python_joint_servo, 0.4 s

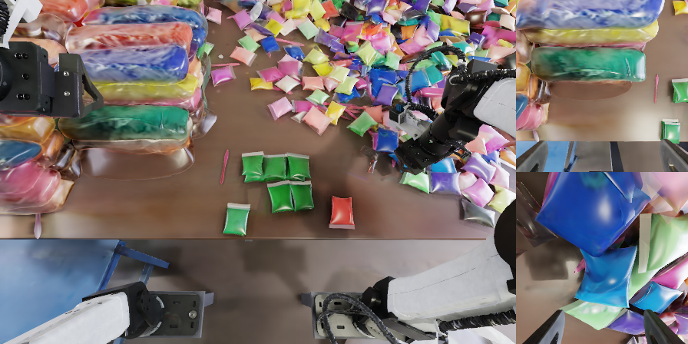R joints -22 103 71 -48 9 -51, 322 -374 54, 9 -20 -98, 46 -86 22, 67. L joints 13 77 99 -85 5 12, 273 264 309, 47 2 -88, 0 -100 -2, 94. Camera 53 -1 552, 43 0 -90, 0 -100 0
right.servo_j([-0.385, 1.799, 1.231, -0.836, 0.155, -0.886])
right.gripper.move(0.067)
left.servo_j([0.229, 1.341, 1.732, -1.475, 0.087, 0.210])
left.gripper.move(0.094)

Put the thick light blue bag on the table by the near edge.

right.servo_j([-0.380, 1.791, 1.199, -0.797, 0.170, -0.857])
right.gripper.move(0.068)
